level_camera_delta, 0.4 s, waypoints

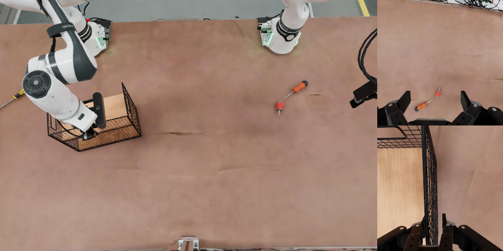R -381 833 299, 1 100 0, 25 0 -97, 29. L 478 578 278, -10 99 -6, -99 -10 -10, 89. Camera 1040, -2 93 36, 100 2 0

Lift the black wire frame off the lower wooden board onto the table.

R498501504500500501472
